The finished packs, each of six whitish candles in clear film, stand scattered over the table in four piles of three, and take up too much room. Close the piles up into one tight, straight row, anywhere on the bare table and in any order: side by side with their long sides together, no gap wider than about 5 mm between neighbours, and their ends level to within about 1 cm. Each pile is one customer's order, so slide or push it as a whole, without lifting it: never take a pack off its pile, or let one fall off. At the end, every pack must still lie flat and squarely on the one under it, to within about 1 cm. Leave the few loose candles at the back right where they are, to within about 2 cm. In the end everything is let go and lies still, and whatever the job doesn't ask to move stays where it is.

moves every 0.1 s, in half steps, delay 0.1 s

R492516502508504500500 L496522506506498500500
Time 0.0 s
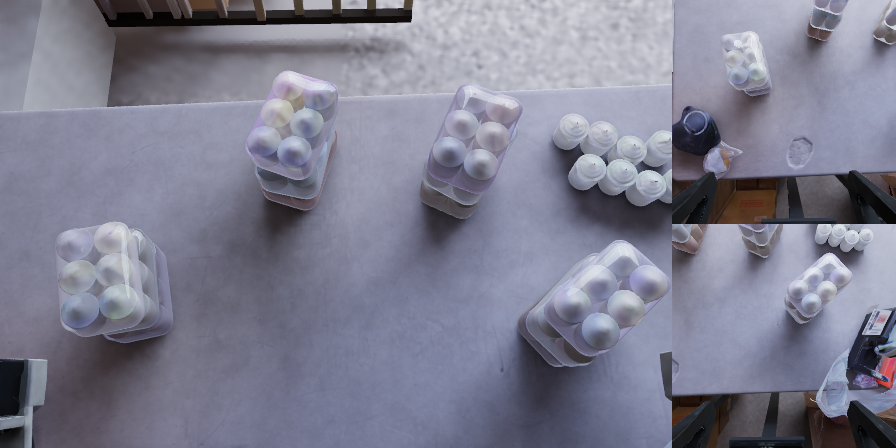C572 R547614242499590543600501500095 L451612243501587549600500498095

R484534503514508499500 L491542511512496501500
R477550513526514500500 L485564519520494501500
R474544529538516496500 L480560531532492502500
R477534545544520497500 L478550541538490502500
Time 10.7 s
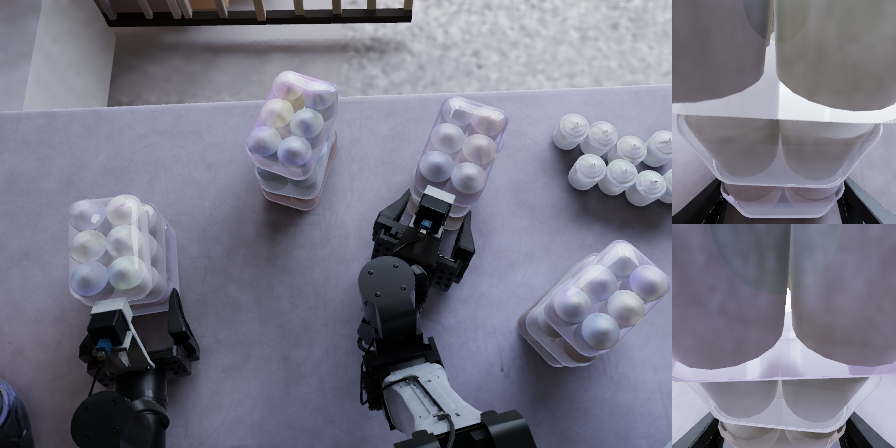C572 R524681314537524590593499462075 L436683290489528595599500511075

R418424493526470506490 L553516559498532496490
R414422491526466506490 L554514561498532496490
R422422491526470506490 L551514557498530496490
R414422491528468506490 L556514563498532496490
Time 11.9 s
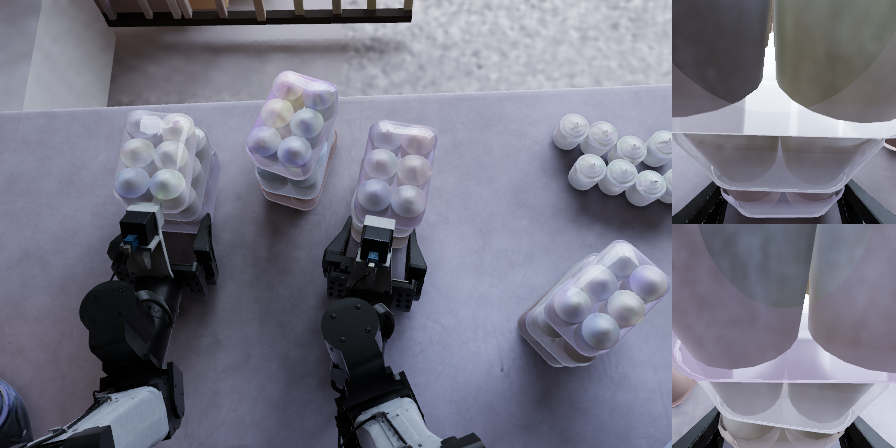C572 R508681308517524596599499483075 L443684314509529595600500491075

R476478505508486500490 L509502511506508498490
R478484505506486500490 L509500511506508498490
R480490505506486500490 L507498510506508498490
R480496505504486500490 L505498510506506498490
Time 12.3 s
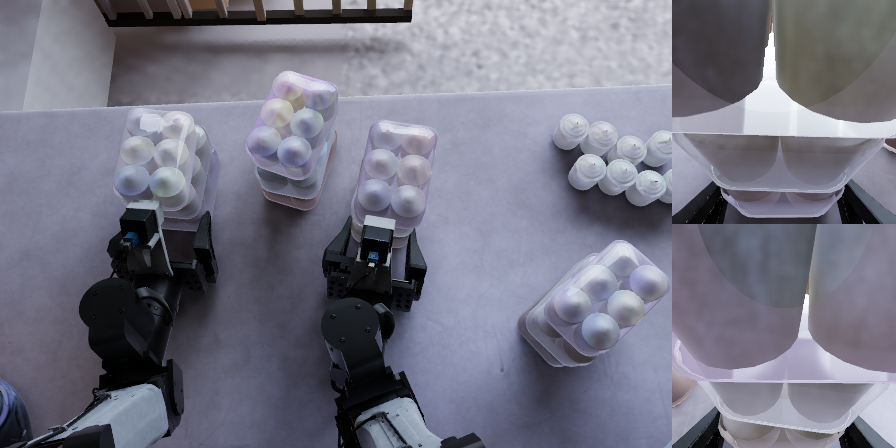C572 R508681308517524596599499483075 L443683314509529595600500491075

R482496505502486498490 L507498510506508498490
R482496505502486500490 L507498510508508498490
R482496505502488500490 L508498508508508498490
R480496505502486500490 L508498508508506498490
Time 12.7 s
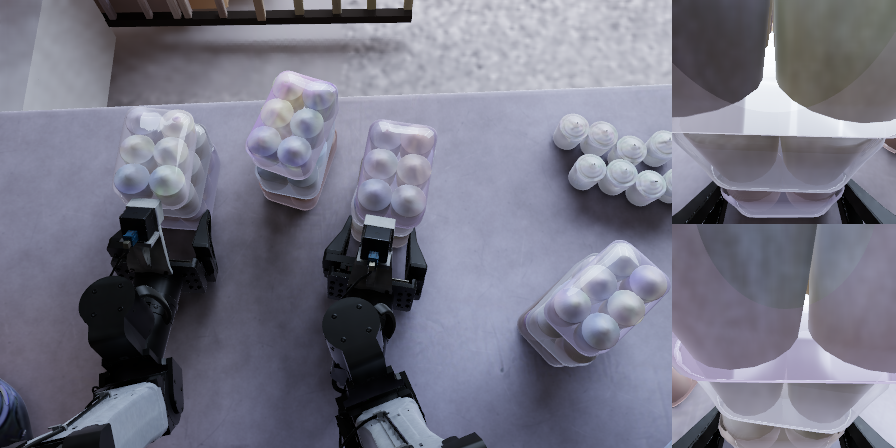C572 R508681308516524596599499484075 L443683315509529595600500491075

R480496505502486498490 L508498506508508498490
R480496505502488500490 L508498506508508498490
R480496503502488500490 L508496506506506498490
R482496503504490500490 L508496504504506498490
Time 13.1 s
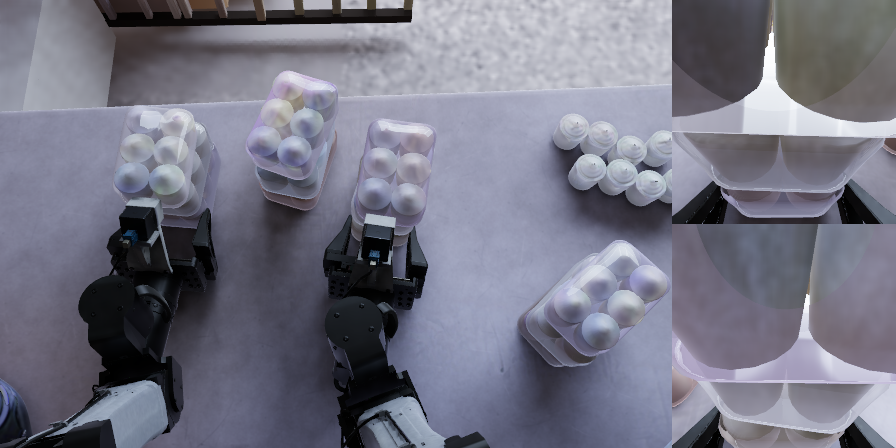C572 R508681308514524596599499485075 L443684315510527596599500489075

R484496501502492500490 L508498502
R486496501504494500490 L506496500
R492496500 L506496500
R494498500 L506498500
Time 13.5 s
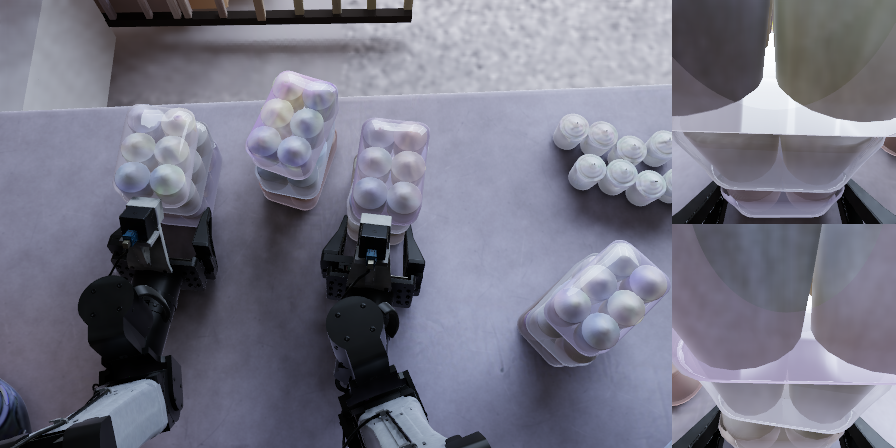C572 R506681309511524596599499489075 L443684316511526596599500488075

R496498500 L506498500
L506498500
L504498500
hold
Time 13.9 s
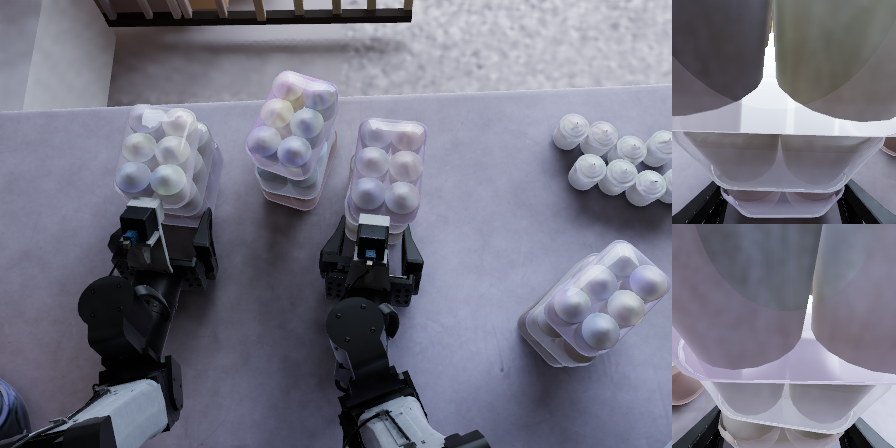C572 R506681309510523597600499490075 L443684316512526596599500488075

hold
hold
hold
hold
